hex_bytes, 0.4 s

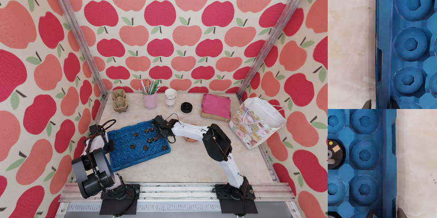R -2 849 472, -13 91 40, 94 0 33, 22. L -340 846 353, -8 97 22, 94 0 35, 20. Camera 875, 0 78 63, 100 0 0

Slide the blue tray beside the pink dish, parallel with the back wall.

7EC8057F87FE7F7820F1B8118117F67FF80380CED1
